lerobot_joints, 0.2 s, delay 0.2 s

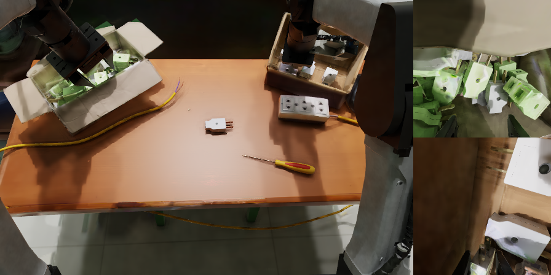R joints 3 130 101 -41 15 107, 516 -243 38, 35 -24 -90, -88 23 -41, 27. L joints 0 118 97 -60 10 -42, 432 201 89, 17 -17 -97, 64 -73 24, 53. Camera 28 3 564, 46 -3 -89, -4 -100 1
{"right_j1.pos": 3.5, "right_j2.pos": 129.5, "right_j3.pos": 101.2, "right_j4.pos": -41.4, "right_j5.pos": 15.0, "right_j6.pos": 107.1, "right_grip.pos": 29, "left_j1.pos": 0.3, "left_j2.pos": 117.5, "left_j3.pos": 97.3, "left_j4.pos": -60.3, "left_j5.pos": 10.0, "left_j6.pos": -42.1, "left_grip.pos": 57}

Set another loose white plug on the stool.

{"right_j1.pos": 3.4, "right_j2.pos": 124.8, "right_j3.pos": 109.8, "right_j4.pos": -54.6, "right_j5.pos": 14.3, "right_j6.pos": 103.6, "right_grip.pos": 28, "left_j1.pos": -1.6, "left_j2.pos": 118.4, "left_j3.pos": 108.8, "left_j4.pos": -67.2, "left_j5.pos": 4.2, "left_j6.pos": -44.4, "left_grip.pos": 56}
